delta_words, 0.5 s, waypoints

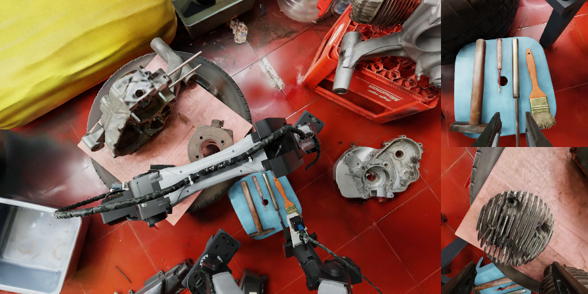R -164 630 -39, -17 99 2, 3 -2 100, 84. L 218 734 -161, -21 77 60, 94 1 33, 28. Camera 971, 0 99 12, 100 0 0

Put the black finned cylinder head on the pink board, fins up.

R right 2 up 17 near 1 tipnear 1 tipleft 1 close 1 L right 0 tipaway 0 open 1
